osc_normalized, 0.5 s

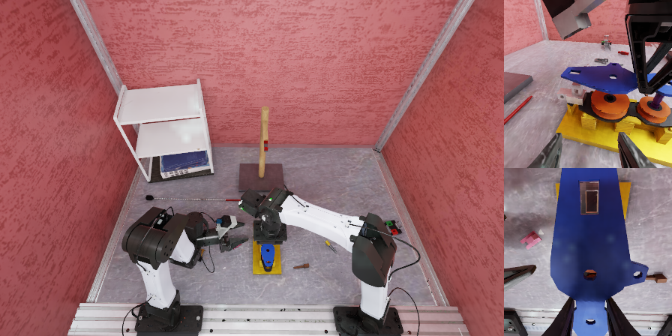R 211 1 111, 0 2 -100, 1 -100 -2, 32. L 260 86 80, 26 -95 -18, -97 -26 0, 54. Camera -116 57 901, 63 0 -77, 1 -100 1

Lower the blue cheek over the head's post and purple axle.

[-0.004, 0.001, -0.053, 0.000, 0.000, 0.000, 0.57, 0.000, 0.000, 0.000, 0.000, 0.000, 0.000, -0.16]
